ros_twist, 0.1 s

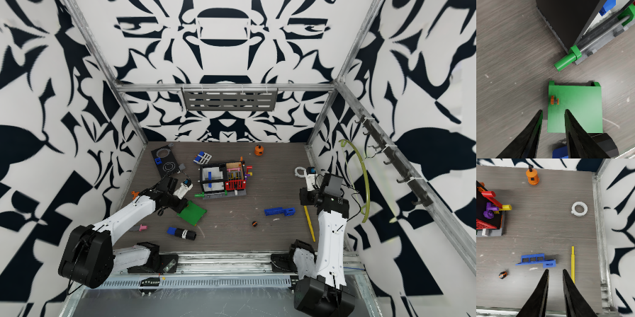R 237 -348 210, 62 3 -79, 7 -100 1, 20. L 252 211 74, 33 -21 -92, -53 -85 0, 36. Camera -129 -46 891, 63 -2 -77, -1 -100 1

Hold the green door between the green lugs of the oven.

right_twist: {linear: {x: 0.000, y: 0.000, z: 0.000}, angular: {x: 0.00, y: 0.00, z: 0.00}}
right_gripper: {position: 0.020}
left_twist: {linear: {x: -0.001, y: -0.008, z: -0.029}, angular: {x: 0.00, y: 0.00, z: 0.00}}
left_gripper: {position: 0.036}
